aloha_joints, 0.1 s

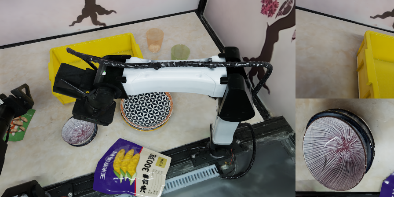R joints 67 102 93 -56 -1 90, 165 85 177, 14 39 -91, -36 -84 -41, 45. L joints 1 45 26 0 7 -14, 311 296 194, 94 -9 -34, 0 -97 26, 76. Camera -112 -12 711, 48 -15 -87, -29 -96 0
[0.021, 0.790, 0.446, -0.008, 0.124, -0.237, 0.83, 1.171, 1.787, 1.626, -0.986, -0.026, 1.568, 0.49]

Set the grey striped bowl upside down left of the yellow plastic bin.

[0.018, 0.790, 0.448, -0.001, 0.118, -0.233, 0.82, 1.133, 1.907, 1.691, -1.045, -0.135, 1.542, 0.50]
